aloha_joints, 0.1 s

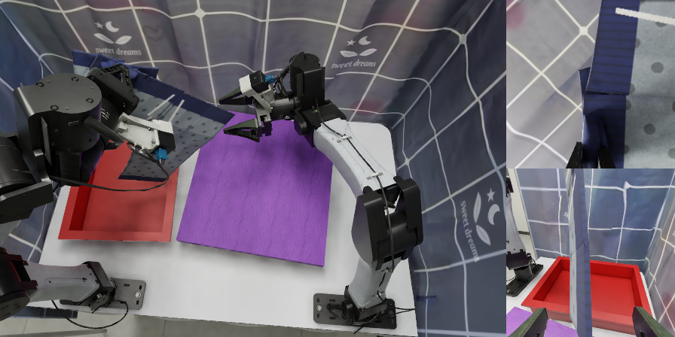R joints 24 111 90 -1 -78 -24, 359 26 294, -22 97 -8, 97 22 3, 72. L joints -49 81 122 -66 -45 113, 283 168 506, 95 -1 -30, -22 67 -71, 12. Camera -37 -46 920, 40 1 -91, 7 -100 2
[-0.848, 1.406, 2.125, -1.160, -0.789, 1.976, 0.13, 0.412, 1.934, 1.563, -0.021, -1.368, -0.411, 0.78]

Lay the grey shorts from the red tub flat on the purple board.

[-0.848, 1.406, 2.125, -1.160, -0.789, 1.976, 0.00, 0.411, 1.914, 1.567, -0.016, -1.367, -0.386, 0.78]
